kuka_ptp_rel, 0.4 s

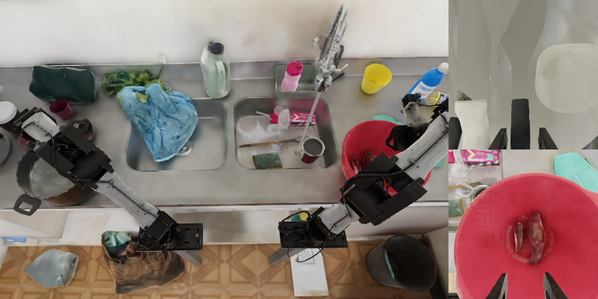R joints -54 86 88 -79 -17 -51, 215 -445 363, 36 0 -93, -2 -100 -1, 37. L joints 52 126 104 -67 0 -32, 260 571 197, 0 2 -100, 100 -9 0, 31. Camera -152 44 1037, 47 1 -89, -2 -100 -2

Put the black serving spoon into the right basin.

R: GRIP(36.5)
L: PTP_REL {A1 0.04, A2 -0.09, A3 -0.27, A4 0.15, A5 -0.01, A6 0.03}
L: GRIP(32.1)
